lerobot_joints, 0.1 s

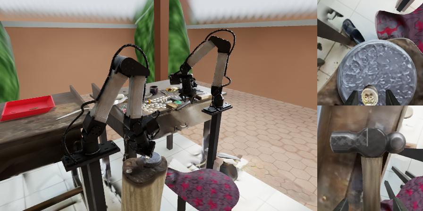R joints 38 86 41 -52 16 113, 177 -321 17, 8 -29 -95, -96 -27 0, 51. L joints -94 123 24 32 -13 -33, 17 124 -131, 19 -39 -90, -85 -52 4, 33. Camera -670 569 452, 75 -56 -36, -60 -80 0
{"right_j1.pos": 38.3, "right_j2.pos": 86.2, "right_j3.pos": 40.9, "right_j4.pos": -51.7, "right_j5.pos": 16.3, "right_j6.pos": 113.4, "right_grip.pos": 54, "left_j1.pos": -94.0, "left_j2.pos": 123.1, "left_j3.pos": 23.7, "left_j4.pos": 32.0, "left_j5.pos": -12.9, "left_j6.pos": -33.3, "left_grip.pos": 35}

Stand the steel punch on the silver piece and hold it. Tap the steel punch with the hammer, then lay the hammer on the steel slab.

{"right_j1.pos": 38.3, "right_j2.pos": 86.2, "right_j3.pos": 40.9, "right_j4.pos": -51.7, "right_j5.pos": 16.3, "right_j6.pos": 113.4, "right_grip.pos": 54, "left_j1.pos": -93.1, "left_j2.pos": 119.3, "left_j3.pos": 24.0, "left_j4.pos": 27.4, "left_j5.pos": -12.2, "left_j6.pos": -31.6, "left_grip.pos": 36}
